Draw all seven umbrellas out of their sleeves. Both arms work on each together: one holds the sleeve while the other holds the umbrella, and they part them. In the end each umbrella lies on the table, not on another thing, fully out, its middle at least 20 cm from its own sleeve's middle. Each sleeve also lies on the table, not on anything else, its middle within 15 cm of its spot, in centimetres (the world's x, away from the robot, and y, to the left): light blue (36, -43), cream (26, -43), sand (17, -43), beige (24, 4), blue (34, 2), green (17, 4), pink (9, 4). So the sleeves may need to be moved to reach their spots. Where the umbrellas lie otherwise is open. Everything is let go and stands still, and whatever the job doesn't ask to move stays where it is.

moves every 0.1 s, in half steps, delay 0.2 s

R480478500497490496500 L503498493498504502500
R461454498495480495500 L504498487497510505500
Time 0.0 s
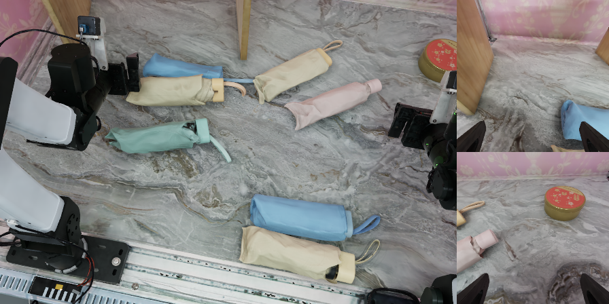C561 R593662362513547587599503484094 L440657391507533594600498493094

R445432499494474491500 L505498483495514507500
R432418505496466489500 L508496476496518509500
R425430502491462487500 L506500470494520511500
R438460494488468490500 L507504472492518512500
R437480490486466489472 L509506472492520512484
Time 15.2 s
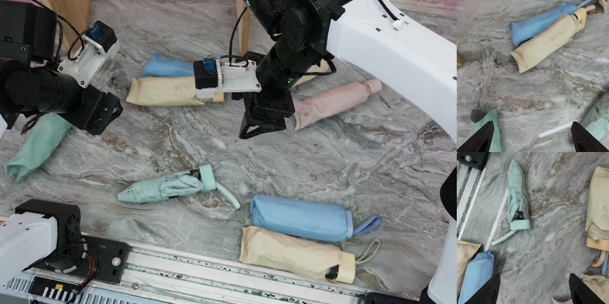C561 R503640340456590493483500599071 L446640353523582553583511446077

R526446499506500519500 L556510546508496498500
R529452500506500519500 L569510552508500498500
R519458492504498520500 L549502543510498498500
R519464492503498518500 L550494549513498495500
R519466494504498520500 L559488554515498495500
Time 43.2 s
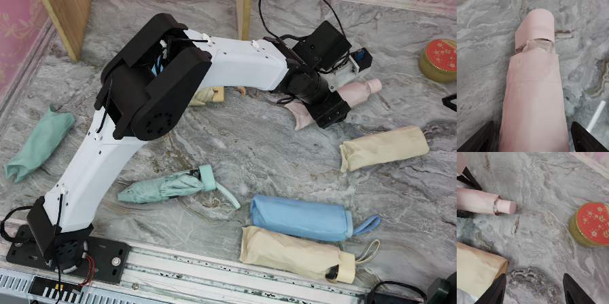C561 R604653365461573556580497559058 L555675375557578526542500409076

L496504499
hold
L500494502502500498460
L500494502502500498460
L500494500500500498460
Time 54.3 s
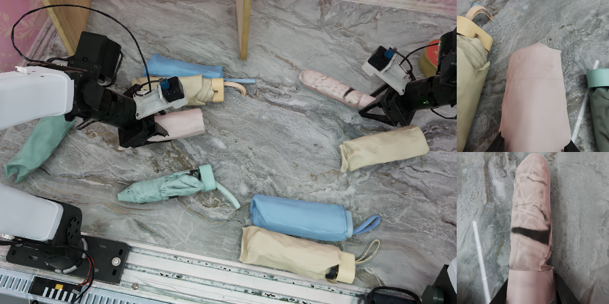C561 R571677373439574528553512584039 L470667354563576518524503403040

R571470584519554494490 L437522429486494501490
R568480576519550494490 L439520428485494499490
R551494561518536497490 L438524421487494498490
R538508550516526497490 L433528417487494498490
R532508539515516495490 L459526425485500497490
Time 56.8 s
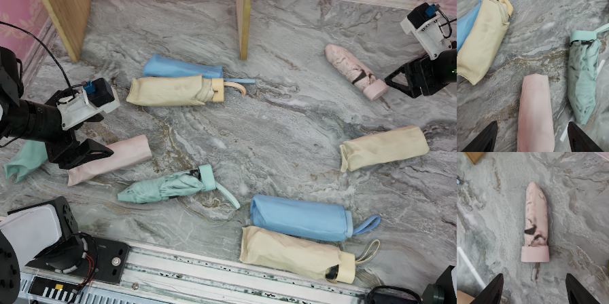C561 R582658379456577547579508560065 L446653341557577528537506407069

R466466421504476491500 L574498439497510496500
R461468418504474491500 L577508436498510498500
R468468443507478493500 L547510460
R466474439505478493500 L542512473498494502500
R467478433505478493500 L544514477499492504500
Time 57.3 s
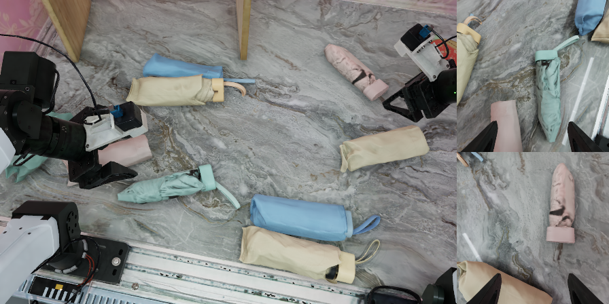C561 R578658365455580540573508568068 L461650329563574521521509403069

R460480418503474493500 L562514465505500505500
R468474439505478495500 L540508486505492503500
R468474439505478495500 L540506496509486502500
R468480433503478493500 L547508499509484502500
R461484416501476494500 L566506481515496501500
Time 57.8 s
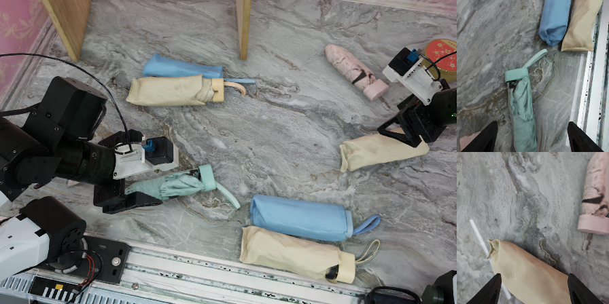C561 R573658352454583532566508575068 L473651319565575515510510401069

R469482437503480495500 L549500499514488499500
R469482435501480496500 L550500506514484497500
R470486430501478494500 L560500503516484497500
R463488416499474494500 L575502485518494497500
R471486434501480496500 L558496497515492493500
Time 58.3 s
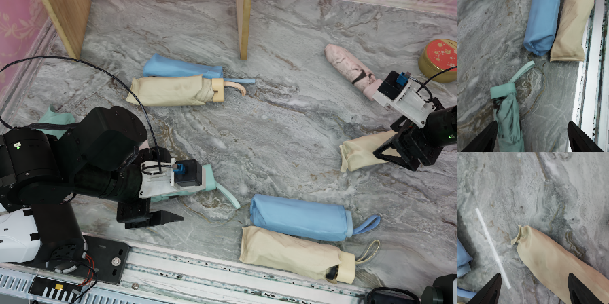C561 R568659339454585525558508581068 L483653312563576513503514401069

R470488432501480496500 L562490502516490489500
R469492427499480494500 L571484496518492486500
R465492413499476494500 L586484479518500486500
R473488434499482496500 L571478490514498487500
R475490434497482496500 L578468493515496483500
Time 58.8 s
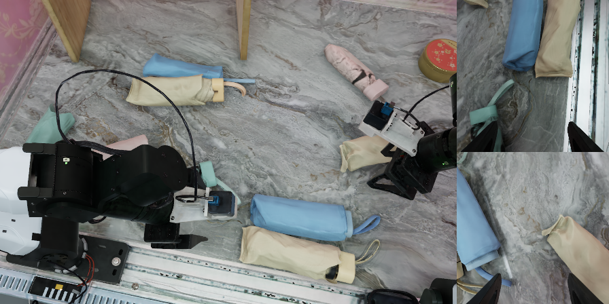C561 R563660325455588517549508587068 L493657305561579512494520402069

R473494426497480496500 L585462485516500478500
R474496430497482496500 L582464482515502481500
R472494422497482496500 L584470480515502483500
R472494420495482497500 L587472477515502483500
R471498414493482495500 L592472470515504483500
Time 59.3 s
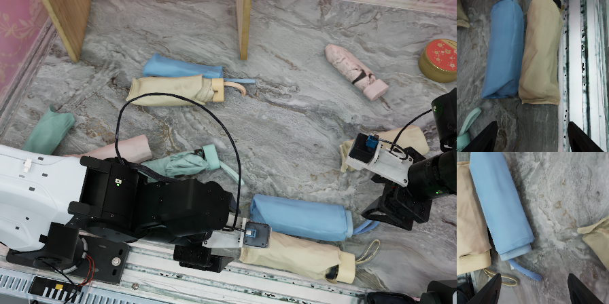C561 R558660312457590509538509592068 L504660298560579512486525404069

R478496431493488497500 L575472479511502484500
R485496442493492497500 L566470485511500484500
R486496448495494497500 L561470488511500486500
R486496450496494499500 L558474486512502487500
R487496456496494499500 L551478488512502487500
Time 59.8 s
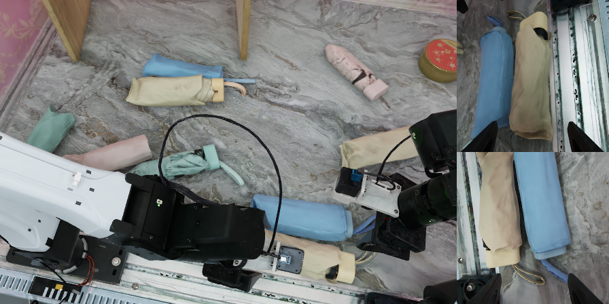C561 R553661300460592502528511595068 L516660292562578512481530406069

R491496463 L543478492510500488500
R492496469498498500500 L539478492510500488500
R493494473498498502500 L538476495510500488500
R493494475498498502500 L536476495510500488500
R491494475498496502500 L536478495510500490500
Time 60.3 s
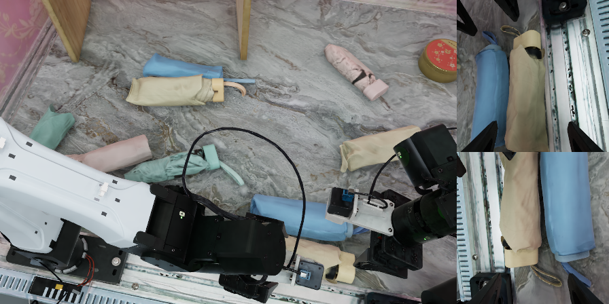C561 R551661293462592498524512596068 L522660289563577512478532408069

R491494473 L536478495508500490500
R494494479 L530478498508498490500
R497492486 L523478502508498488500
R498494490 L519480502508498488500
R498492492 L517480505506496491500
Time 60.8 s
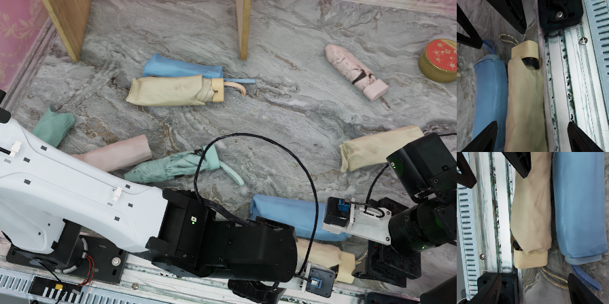C561 R550662290462593496522513597068 L525660287563577511476533409069

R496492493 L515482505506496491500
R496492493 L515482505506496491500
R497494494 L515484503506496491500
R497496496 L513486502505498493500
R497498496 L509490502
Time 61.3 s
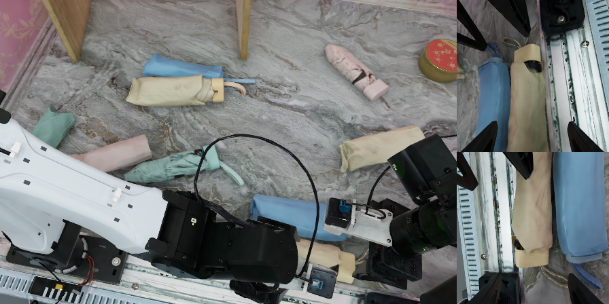C561 R550661289462592497523513597068 L526659287565575513477536409069

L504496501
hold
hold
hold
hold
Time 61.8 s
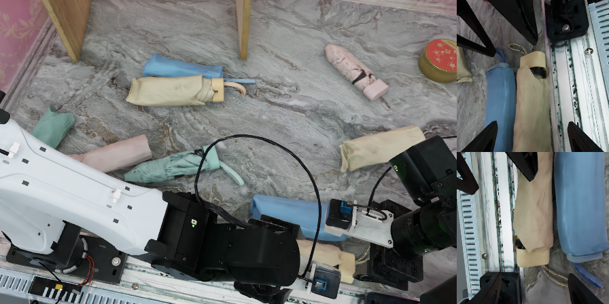C561 R550661289462592497522513597068 L527657288567573515479538410069

R497522496 L499524506
R497544494 L499544516
R497560494 L500562522
R493554505 L494568524
R489540514509502502500 L498552521
R487530519509502502500 L503536514
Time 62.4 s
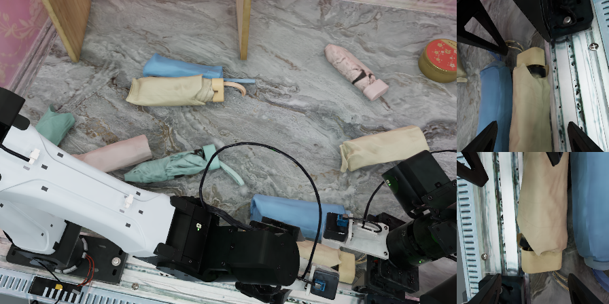C561 R551669285463593492522517596068 L528663289567573515478539410069

R489524518509502502500 L504530511
R493524518509502502500 L500530512
R496524513506502501500 L494532511
R496520511 L492528510
R494518511 L494528509
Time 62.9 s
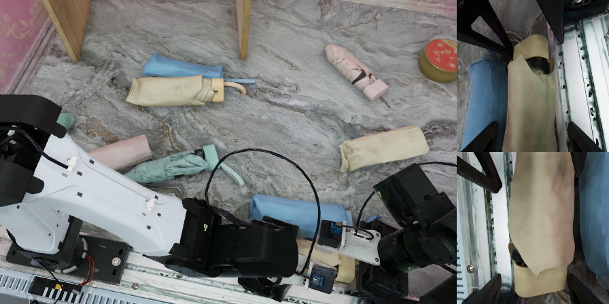C561 R550675285462592494522515596068 L529669292567572515479539410069

R496512513 L492524510
R498508513 L489520508
R498504513 L487516507
R500502510 L489514504
R500502510 L487516505
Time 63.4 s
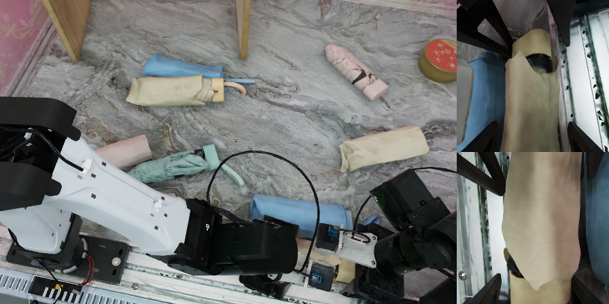C561 R549677286461592495522515597068 L530671292568572515479539410069

R500502510 L485516505497500505500
R502502508 L487514505
R501502506 L492508502
R503502506
R503500504502500498460 L499500504498500500460
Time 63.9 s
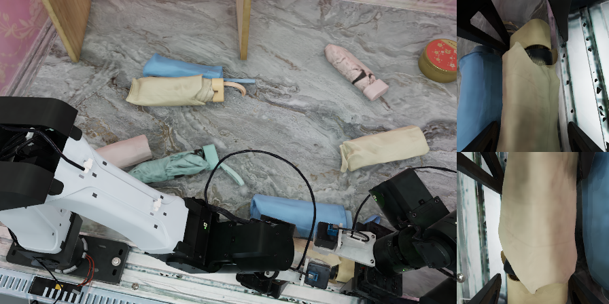C561 R549677286461592496522514597068 L529673293567573514478538410069

R502500502500500498460 L502498510500500500460
R502498500500500498460 L502498508500500500460
R502498500500500500460 L498500502500500502460
R502498500500500500460 L498500502500500502460
L498500502500500502460
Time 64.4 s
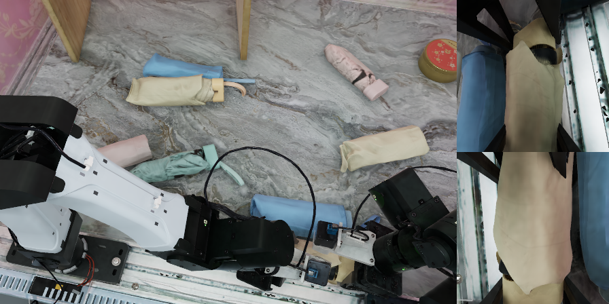C561 R549678287461592496522513597052 L529673294567573514478537410041

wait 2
R502454500 L498454502
R502408498 L496410503
R504380501 L495378505
R508376500 L489370508
R524416506496496499490 L476414521501498504490
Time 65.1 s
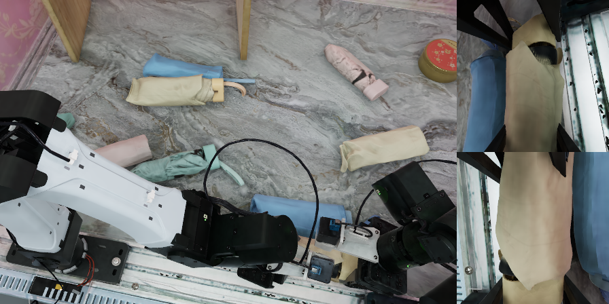C561 R549671287462593497523513597052 L529666294567573514478537410041

R537450513496494499490 L465452531499496504490
R551484521496492499490 L453486542499494506490
R556498528498488498490 L450502546497492505490
R556502536500486498490 L450506546498492502490
R557502542504484497490 L452504546498492500490
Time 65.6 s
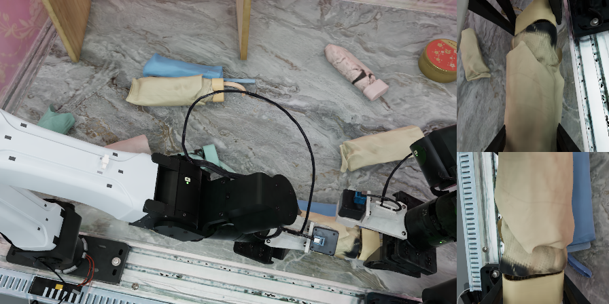C561 R554657291460592496522514596052 L526653301567573516480538410041

R557498544506484497490 L454500548498492500490
R560494545507484496490 L456496545
R558488546507484496490 L459488541500496498490
R556484546506482499490 L461484538
R553484543504486501490 L476482533501500496490
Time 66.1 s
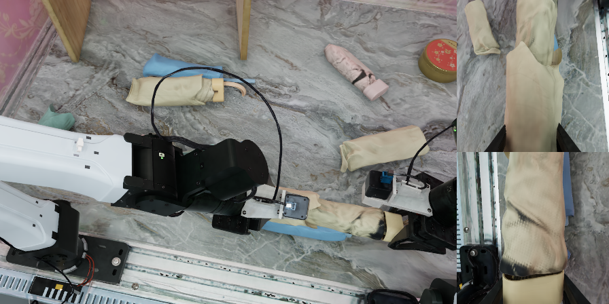C561 R566659300461592493520516597052 L517655312564574520486537408041

R551484541502492502490 L488484531
R548486535501506504490 L512492528500506498490
R546486536501518506490 L532494528500510498490
R548488535501528506490 L554492528500514498490
R547490542501534506490 L573480530501514494490
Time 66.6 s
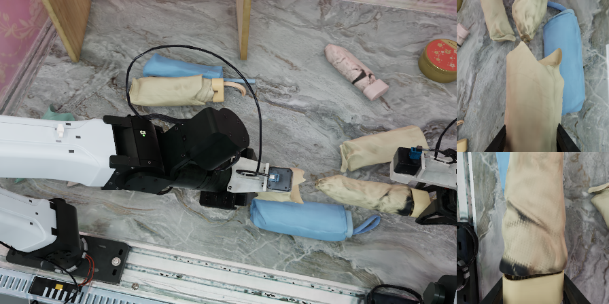C561 R578659309464593495521514597052 L513654321563575522489537408041

R548490546503538506490 L581472531502514489490
R548490550503542506490 L582470533502514487490
R549490552503544506490 L578474534502514489490
R549490554505546507490 L576478532502514489490
R550490555505546507490 L568490525502514489490
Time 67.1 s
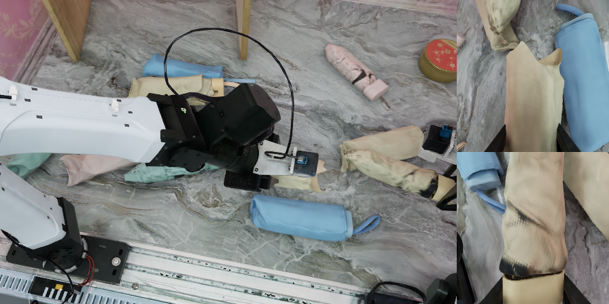C561 R590659316464593502543514589052 L524656328562577517483535408041

R550488555505548507490 L557502519502512491490
R548488560506548509490 L541522510502510491490
R550488559508548509490 L532534506502506491490
R551488561508550509490 L525542503502504489490
R551488561510550508490 L518554500502504491490
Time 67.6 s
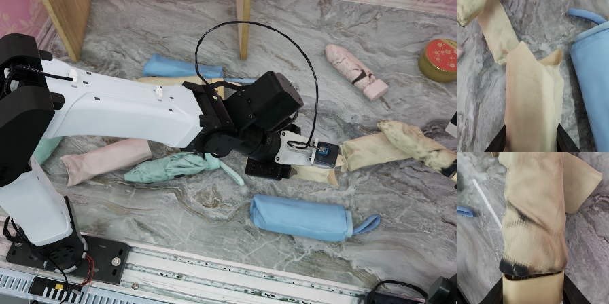C561 R602660324468594511566514574052 L532660333563576514478535409041

R551486563510550508490 L514552499500504492490
R554486565512550508490 L516540499502502491490
R546496560512544508490 L518516500502502489490
R542504557512538508490 L518502500502502489490
R525524546512526508490 L516494499502502491490
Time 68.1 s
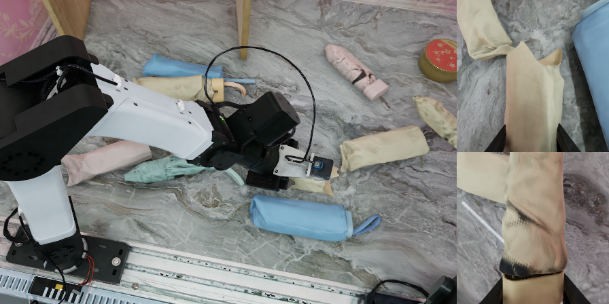C561 R613661332473594520585513552052 L533672333563576513477534409041

R516536540512518508490 L512496498501502494490
R509548533513510506490 L507500496
R501560524511506506490 L505502495
R498560521511504506490 L502490489500502498530
R501550524511504506490 L499476486500502498530
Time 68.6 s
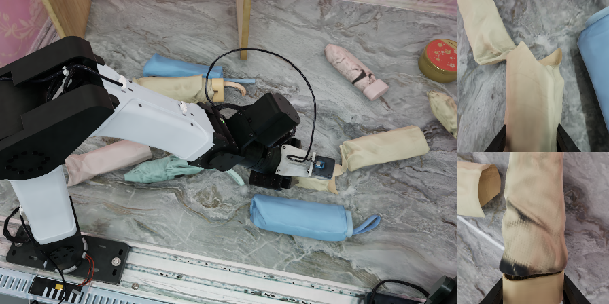C561 R618669336476594523591513540052 L534671334566574514478537410041

R503528526513502506490 L498446478500502498527
R503512526513502506490 L495424474
R500508518511502504490 L497408472
R496504513509502504490 L502420479
R494504511507502507490 L499432486
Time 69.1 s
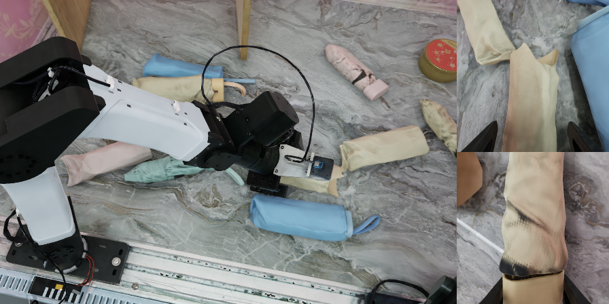C561 R618677337476594525591513539052 L533667332566574513477536410069

R494502509505502507490 L494446489
R494500509505502507490 L494448489
R494500509505502507490 L500442490500496500500
R493502507504502507490 L503444493
R493500507503502506490 L503448493
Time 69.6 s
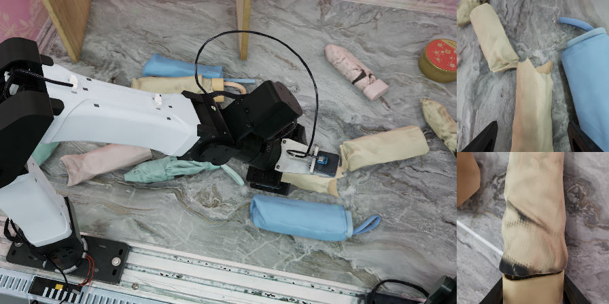C561 R618677337476593526591512539052 L533659329566574512476536410069

R495498505 L499452494
R498498502 L499456494
L500454492497494496500
L500452490495494495500
L502454491497494494500
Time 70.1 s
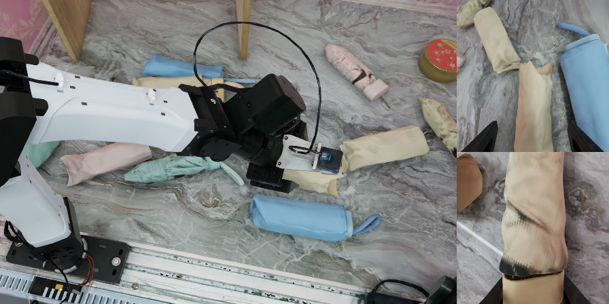C561 R617677338474592528591514538052 L532656329565575512476535409069

L502458491499496494500
L505462493499498494500
L505464493501498494500
L505464495501498494500
L505462495501498494500
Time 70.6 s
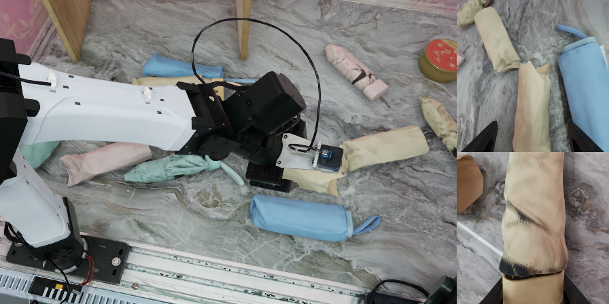C561 R617677338474592528591514538052 L532655328564576512477533408069

L506466497501498494500
L504478499
L500496500
L498506500
L498506500
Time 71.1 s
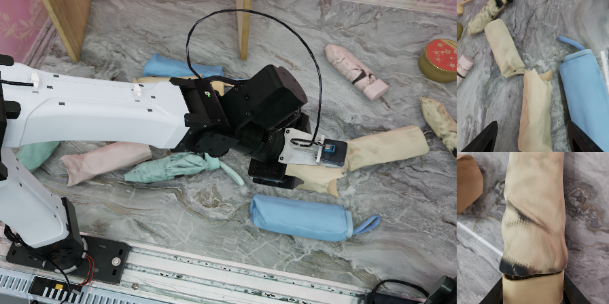C561 R617677338474592528591514538052 L533649327567573512479534408069

L500504500
hold
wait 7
R500488502500500500522 L499504496498500500508
R502478502500500500522 L496506493494498501508
R505448503502500500519 L496508491494498501505
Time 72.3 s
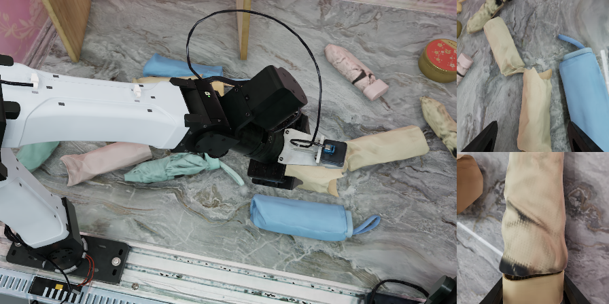C561 R617677338474592528591514538052 L533650327566574512479534408071

R511420504 L494510489492496502500
R511416502 L493510487492498502500
R503412495 L491512487492498502500
R491416485492496502500 L489514486490498502500
R488424482491494504500 L487514486490498502500
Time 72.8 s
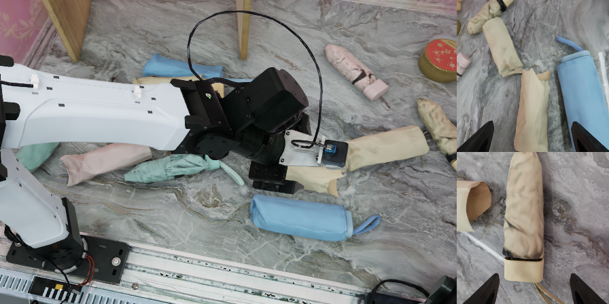C561 R620667341475591532592511538073 L533650326566574512481532407077

R475436476494488503500 L484516483491498504500
R459452467497482505500 L484518481489498504500
R441474459500476508500 L483518477488498502500
R430490457502470508500 L481518477486498503500
R424504454502466510495 L481516477486498503500
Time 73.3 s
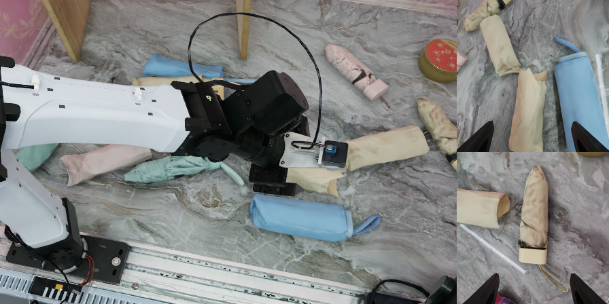C561 R617654339473591532590512542073 L533650325566575511483529406077

R420510457504464509495 L486510478488498500500
R419508463506462509500 L486508478488498500500
R419506463507462507500 L483510477488500500500
R422506464507462507500 L483508477488498500500
R423506462508462509500 L483506477488498500500
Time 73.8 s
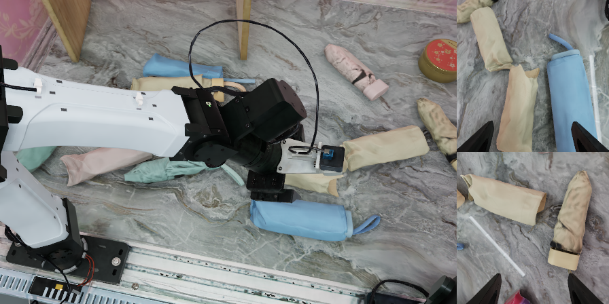C561 R605655332463588530581514558068 L531653323564576508485523404077

R423508462508462509500 L483506477488498500500
R423508460508462509500 L484506479486498501500
R421508459508462509500 L481508477486498501500
R422506458508462509500 L481510477486498501500
R422506458506462509500 L481510475488498500500
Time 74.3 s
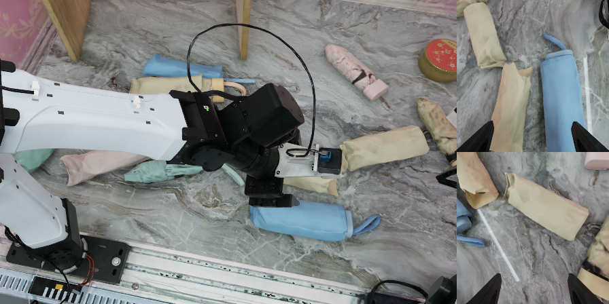C561 R591656326453584528566512574068 L530654321564577505487518403077

R422508458506464509500 L483508477488498500500
R422508458506464509500 L485506476487500498500
R424508456506464509500 L486506478487498498500
R427506459508464509500 L486506478487498498500
R429508459508466509500 L488506478487498498500
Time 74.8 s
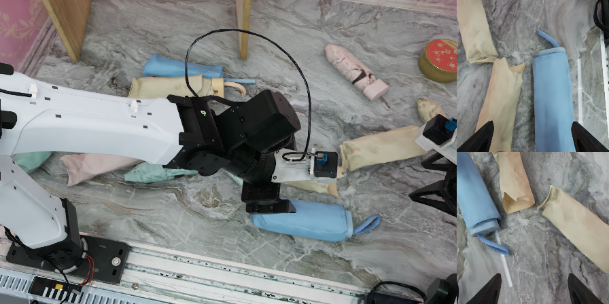C561 R577658320444580522548510587068 L528656318563578502489512401077

R429508461508466509500 L488504480487498498500
R430508463508466509500 L488504480489498498500
R434506466507468507500 L488502480489500496500
R443506468505472507500 L488502480489500496500
R454506472505478505500 L491500483491500496500
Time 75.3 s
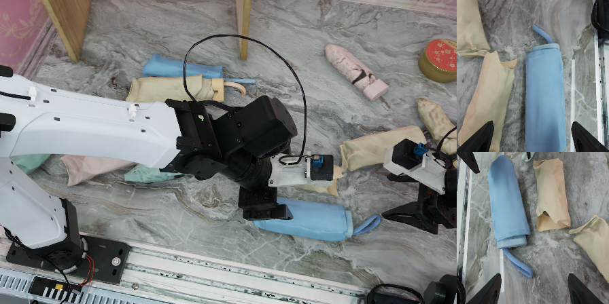C561 R563659313436575514528506596068 L527658315562578499491506401077

R470506481501486504500 L493498487493500497500
R476506482501488504500 L493498487493500497500
R477504484500490502500 L493498487495500497500
R476506480498488502500 L493500487495500497500
R476504482498490502500 L491500487495502497500
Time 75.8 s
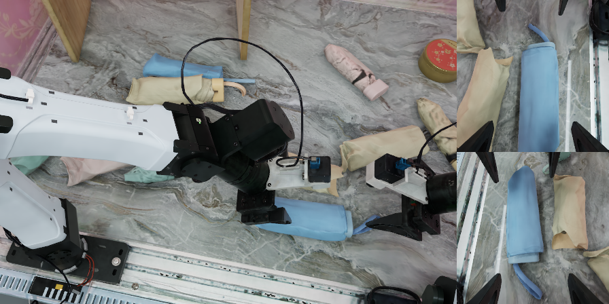C561 R556659310432573510516501599068 L526658314562578497492503400077

R480506483496492503500 L492500489495502497500
R480506481496492501500 L492500491495502497500
R480506481496492501500 L492498491495500497500
R485504485496494501500 L492498491
R491504487494496501500 L495498493
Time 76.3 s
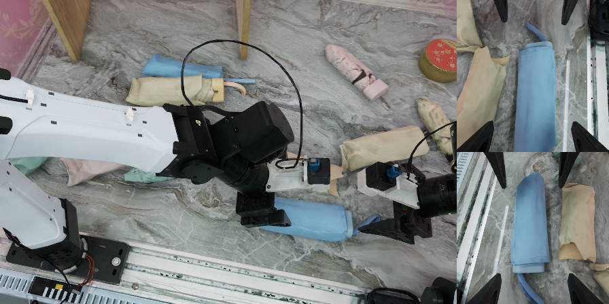C561 R553660308430571508510499600068 L526658313562578496493501400077

R494504489494498501500 L497498494
R496504489494498499500 L499498496
R496506489494498499500
R496506489494498499500
R498506488494498499500
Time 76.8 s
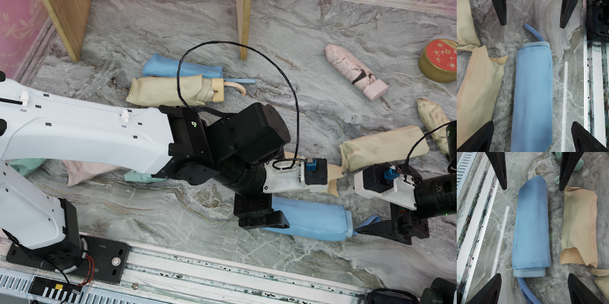C561 R551660308430571507508498600068 L525658312563577495493500400077

R498504490
R498504492
R501504494
R501502496
R502502498
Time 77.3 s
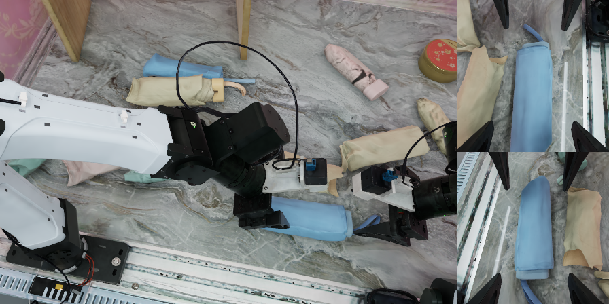C561 R551660307430571506507499600068 L525658312563577495493500400077

hold
hold
hold
hold
hold
